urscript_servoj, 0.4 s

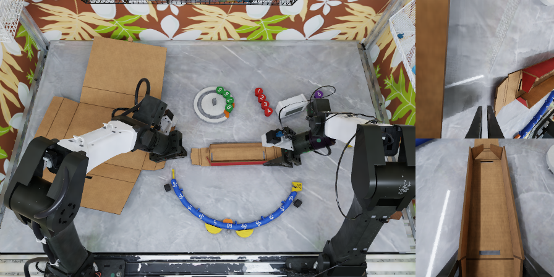R joints -1 116 63 -39 -50 -95, 326 -183 13, -2 77 -64, 100 3 0, 60. L joints -24 111 64 -25 29 -32, 322 66 22, 3 -56 -83, 3 -83 56, 2. Camera -4 -2 854, 41 -1 -91, -1 -100 0
servoj([-0.0233, 2.0205, 1.0974, -0.6825, -0.8711, -1.6497]) # right
rq_move(92) # right
servoj([-0.4241, 1.9294, 1.1166, -0.4448, 0.5102, -0.5562]) # left
rq_move(249) # left

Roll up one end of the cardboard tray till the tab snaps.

servoj([-0.0261, 2.0118, 1.0918, -0.6780, -0.8450, -1.6521]) # right
rq_move(102) # right
servoj([-0.4242, 1.9439, 1.0954, -0.4188, 0.5348, -0.5439]) # left
rq_move(247) # left
